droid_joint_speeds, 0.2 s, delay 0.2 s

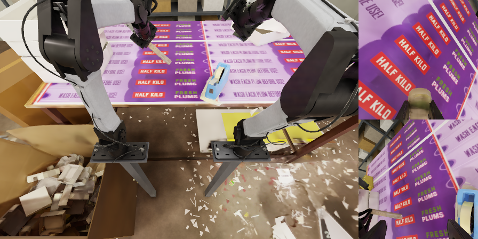R joints 0 70 72 -38 -15 38, 365 -186 295, 78 26 -57, -20 -76 -62, 70. L joints -16 97 81 -32 -15 -62, 455 150 194, 69 9 -72, 60 -63 49, 23. Camera -243 0 552, 58 0 -81, 0 -100 -1

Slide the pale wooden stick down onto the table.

[0.28, -0.13, -0.57, 1.03, -0.24, 1.28, 0.38, -0.47, -0.46, -0.60, 0.86, -0.35, -0.86, 1.00]
